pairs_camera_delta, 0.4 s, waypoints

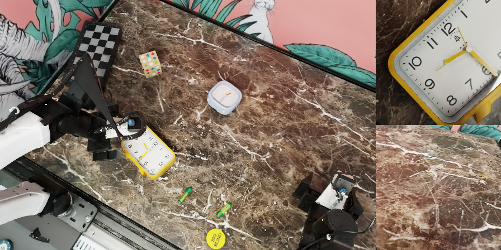R 363 154 657, 53 -57 63, 84 41 -35, 96. L -183 36 704, 40 28 87, 5 95 -32, 95. Camera 753, 0 -33 -94

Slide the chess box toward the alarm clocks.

R: position x=+0 y=+0 z=+0 | L: position x=-2 y=+11 z=-4 rotation rx=-1.7 ry=+0.8 rz=+1.3
